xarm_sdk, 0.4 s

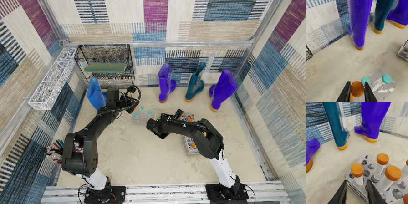R 372 -107 115, 68 -66 -31, -71 -71 -5, 32. L 450 156 191, 63 -61 -49, -70 -71 -1, 20. Camera -114 60 889, 62 0 -78, -2 -100 -1
right.set_servo_cartesian([372.1, -106.8, 114.7, -170.3, -71.9, -54.2])
right.set_gripper_position(290)
left.set_servo_cartesian([450.4, 155.6, 190.6, -178.6, -60.9, -45.7])
left.set_gripper_position(182)

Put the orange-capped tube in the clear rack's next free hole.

right.set_servo_cartesian([380.4, -116.7, 95.0, -179.3, -72.4, -45.4])
right.set_gripper_position(296)
left.set_servo_cartesian([454.4, 154.1, 157.1, -178.3, -61.4, -46.5])
left.set_gripper_position(169)
